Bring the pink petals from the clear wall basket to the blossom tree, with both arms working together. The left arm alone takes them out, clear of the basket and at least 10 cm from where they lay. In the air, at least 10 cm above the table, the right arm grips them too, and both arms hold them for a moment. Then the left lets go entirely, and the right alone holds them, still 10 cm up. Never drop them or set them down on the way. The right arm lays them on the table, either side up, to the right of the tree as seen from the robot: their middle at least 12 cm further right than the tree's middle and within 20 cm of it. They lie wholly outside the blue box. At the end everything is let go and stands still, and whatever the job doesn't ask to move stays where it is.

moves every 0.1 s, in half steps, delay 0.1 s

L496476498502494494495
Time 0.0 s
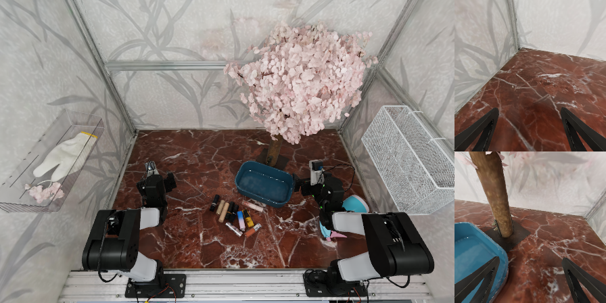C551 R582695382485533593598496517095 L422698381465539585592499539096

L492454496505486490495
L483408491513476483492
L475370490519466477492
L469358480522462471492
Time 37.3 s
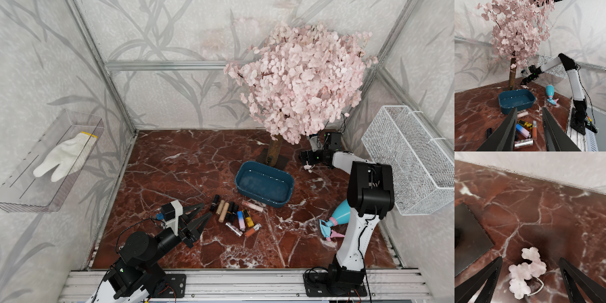C551 R597710418483575564596499527086 L485650320577489563560479423040

R493458455
R493484453494498502500
R494490460494498502500
R494486466
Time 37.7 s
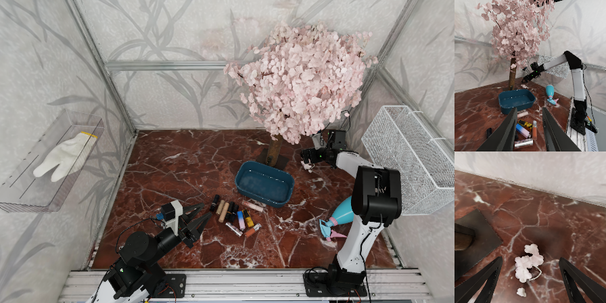C551 R597704415483574565596498527086 L485650320577489563560479423040

R496480474
R497478480
R497478484
R497480484
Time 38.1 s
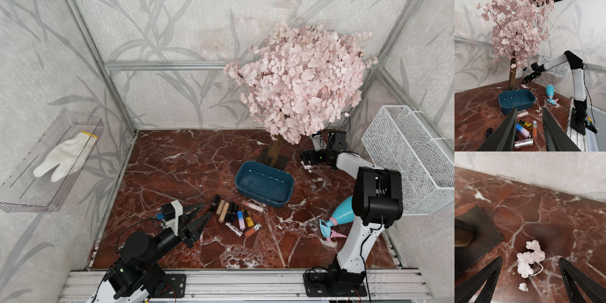C551 R596705413483575564596498527086 L485650320577489563560479423040

R497478484
R497480484
R497478484
R497478484
R497478484
R497478484
R497478484
R497480488
R498490492
R498502494
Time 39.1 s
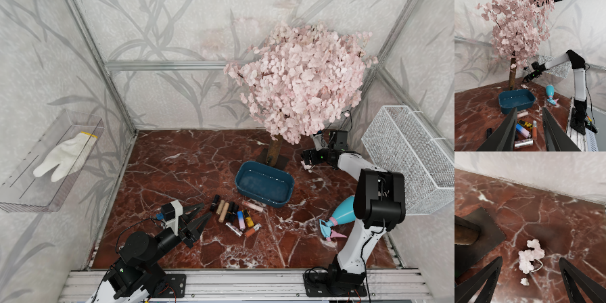C551 R596701412483574565596498527086 L485650320577489563560479423040

R498508494
R498508496
R498506498
R498504498
R498506498
R498504498
R498504498
R498504498
R498504498
R498504498
R500504498
R500504498
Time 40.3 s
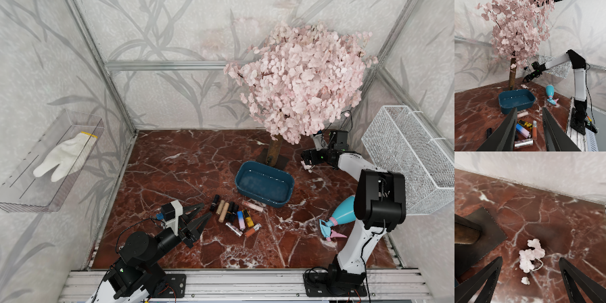C551 R596702411483574565596498527086 L485650320577489563560479423040

R500504498
R500504498
R502504498
R502504498
hold
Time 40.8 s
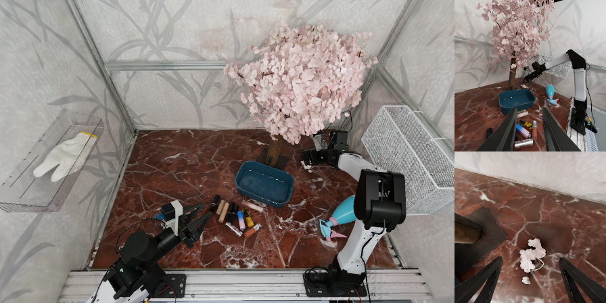C551 R596702411482574565596499527086 L485650320577489563560479423040

hold
hold
hold
hold
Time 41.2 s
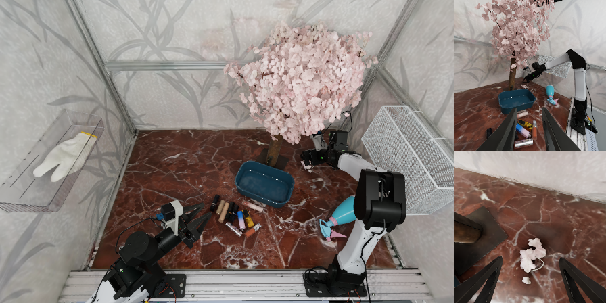C551 R596702411482574565596499527086 L485650320577489563560479423040

done
